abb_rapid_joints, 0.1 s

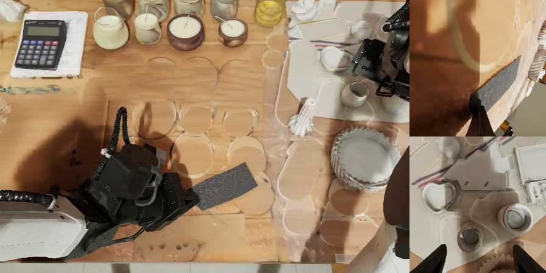R joints -21 111 80 -28 5 10, 445 -406 103, 46 -27 -85, -53 -85 -3, 77. L joints -40 95 23 25 20 -70, 222 -40 12, 27 -68 -68, 26 -63 73, 0. Camera 34 -65 626, 47 0 -88, 0 -100 0
T_ROB_R: MoveAbsJ [-21.0,110.5,80.3,-27.9,4.6,10.0], vmax, fine, tool0;
T_ROB_R: g_MoveTo 77.4;
T_ROB_L: MoveAbsJ [-39.8,95.1,23.4,25.2,20.4,-70.4], vmax, fine, tool0;
T_ROB_L: g_MoveTo 0.0;

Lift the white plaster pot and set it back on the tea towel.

T_ROB_R: MoveAbsJ [-16.3,109.6,75.1,-28.0,9.2,16.9], vmax, fine, tool0;
T_ROB_R: g_MoveTo 78.5;
T_ROB_L: MoveAbsJ [-39.8,95.6,23.3,22.4,19.8,-70.5], vmax, fine, tool0;
T_ROB_L: g_MoveTo 0.4;
